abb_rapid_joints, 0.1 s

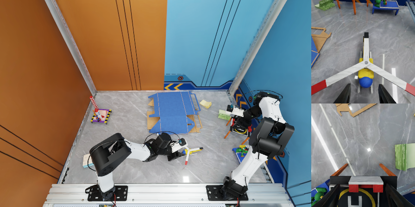R joints -28 113 100 -79 -20 -94, 351 -427 123, 13 32 -94, 91 -41 -1, 74. L joints -56 103 42 27 20 13, 204 -93 50, 15 -83 -53, -98 -18 0, 43. Camera -135 49 875, 65 1 -76, 0 -100 -1
T_ROB_R: MoveAbsJ [-28.0,113.1,100.4,-79.0,-19.8,-94.0], vmax, fine, tool0;
T_ROB_R: g_MoveTo 73.6;
T_ROB_L: MoveAbsJ [-55.6,103.3,42.2,26.8,20.2,13.5], vmax, fine, tool0;
T_ROB_L: g_MoveTo 42.6;

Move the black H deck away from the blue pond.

T_ROB_R: MoveAbsJ [-27.3,112.8,100.0,-77.4,-19.4,-93.3], vmax, fine, tool0;
T_ROB_R: g_MoveTo 72.8;
T_ROB_L: MoveAbsJ [-55.2,100.9,41.7,24.9,21.2,13.8], vmax, fine, tool0;
T_ROB_L: g_MoveTo 43.6;
